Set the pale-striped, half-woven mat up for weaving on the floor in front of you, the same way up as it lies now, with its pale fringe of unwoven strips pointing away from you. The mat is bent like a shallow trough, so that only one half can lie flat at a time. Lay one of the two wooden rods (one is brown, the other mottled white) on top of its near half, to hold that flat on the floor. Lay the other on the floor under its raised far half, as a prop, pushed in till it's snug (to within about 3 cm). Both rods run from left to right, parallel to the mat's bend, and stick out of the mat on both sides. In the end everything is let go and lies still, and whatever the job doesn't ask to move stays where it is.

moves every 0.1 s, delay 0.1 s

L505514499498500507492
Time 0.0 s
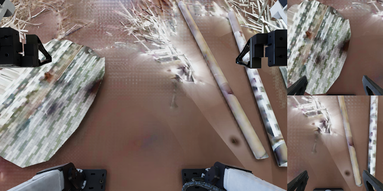C564 R567566309500590544600500500093 L428566309501589546600498501093

L510527497497501515492
L513537496496501521487
L508533498499499524492
L503530501502496526487
L501530503502495527491
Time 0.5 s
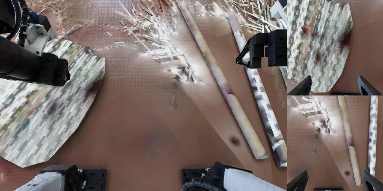C564 R567566309500590544600500500093 L436581306488592537598516492077

L502530503503495527487
L501529503503495527492
L502530503503495528488
L502532503502495528492
L503532502502495528488
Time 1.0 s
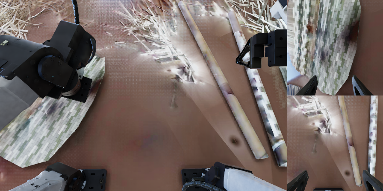C564 R567566309500590544600500500093 L442597304461585535588546486058

L503531501503495527492
L504530501503496527492
L505531500503497527500
L500518500504497520500
L500515499504497518500
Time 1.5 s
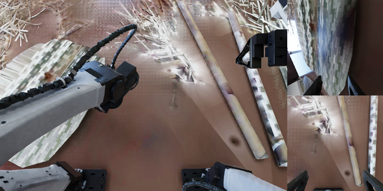C564 R567566309500590544600500500093 L447613304437570532569570483045

L500511500504498517500
L501515499502499518500
L500508498501500515500
L498502499502499513500
L498500499502500512500
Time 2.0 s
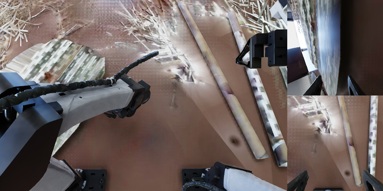C564 R567566309500590544600500500093 L449622303425559531557581484045

L500502499500500512500
L500501499500501512500
L500498500500501511500
L499497500500501510500
L499498500500501510500
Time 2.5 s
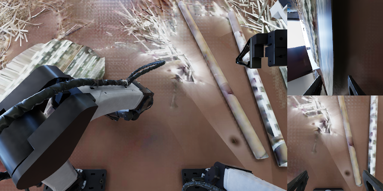C564 R567566309500590544600500500093 L450626302421553531550585484045

L499498500499501510500
L499496500499501509500
L498493500499501508500
L497491500500501507500
L496490500499501507500
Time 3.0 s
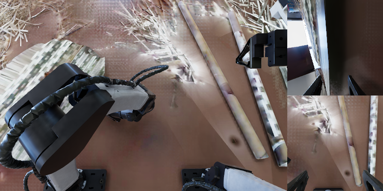C564 R567566309500590544600500500093 L451628302419549531547587485045

L497491500499502506500
L497491500499502506500
L497493500499502506500
L497494499499501504500
L498497499499500503500
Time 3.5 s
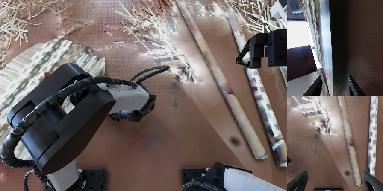C564 R567566309500590544600500500093 L450627303417546532543589484045

L499498499
hold
hold
hold
hold
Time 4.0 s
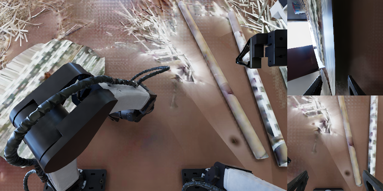C564 R567566309500590544600500500093 L450626302416544532541590484045

L487506505
L474512510
L475511509
L471512513
L473511518503502497500
L479508516503503497500
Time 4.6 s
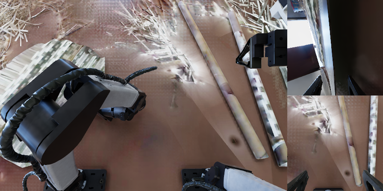C564 R567566309500590544600500500093 L441630304415544529540590482045

L488503514503502497500
L500499512503504498500
L502498508503503498500
L501497505503502498500
L500494504504501500468
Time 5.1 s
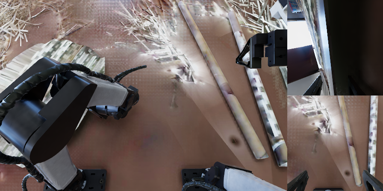C564 R567566309500590544600500500093 L437632307416545530541589481045

L499492503504501502468
L497489502504500506478
L496486502504500508495
L495483502505500511490
L496483502504500512493
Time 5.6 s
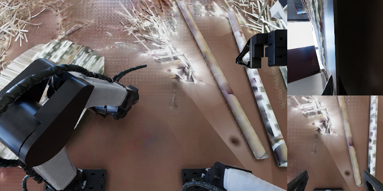C564 R567566309500590544600500500093 L436627308413537534534593486005

L498480500503499508500
L500478498501498502500
L500469497
L499460498
L499465500500500503499
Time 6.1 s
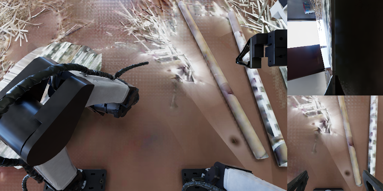C564 R567566309500590544600500500093 L436621308412534533533594489002

L498474500499501505499
L497484499498502506499
L497488499498502506499
L498488500499502505499
L498488500499502505499
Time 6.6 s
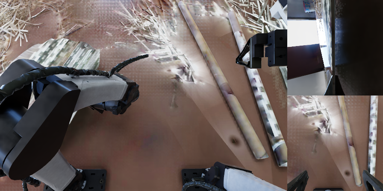C564 R567566309500590544600500500093 L436617308412534532533594489002

L498489501500502505499
L499490502501502504499
L500492503502502503499
L501493504502502502499
L501496504
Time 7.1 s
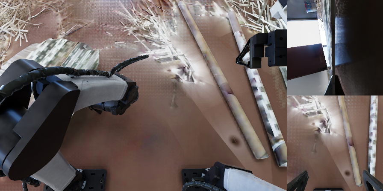C564 R567566309500590544600500500093 L435615307411532532529595487002

L500498502
hold
hold
hold
hold
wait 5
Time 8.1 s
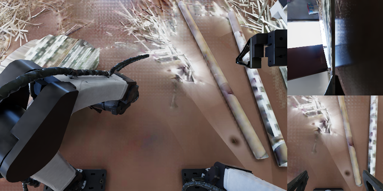C564 R567566309500590544600500500093 L435614308411531534528595488002

hold
hold
hold
L514501495500506500499
L529501492500513500499
L530501492500513500499
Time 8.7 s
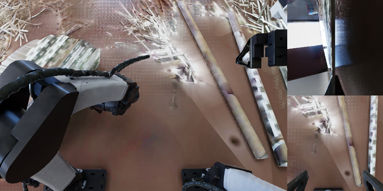C564 R567566309500590544600500500093 L437614308412531536528595487002

L533500491501515499499
L533500489501515499499
L523501491501511499499
L528501491501514499499
L529501490501515499499
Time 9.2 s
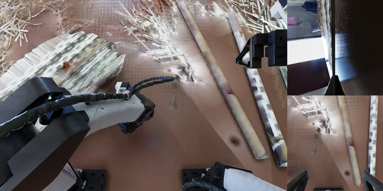C564 R567566309500590544600500500093 L452614304424531557524595481002

R502510511499499500494 L529501489501516499499
R505520521498498500494 L530501491501516499499
R507530531497497500500 L525501493501514499499
R506527528497497500500 L517500496500510500499
R506526529498496499493 L517500496500511501499
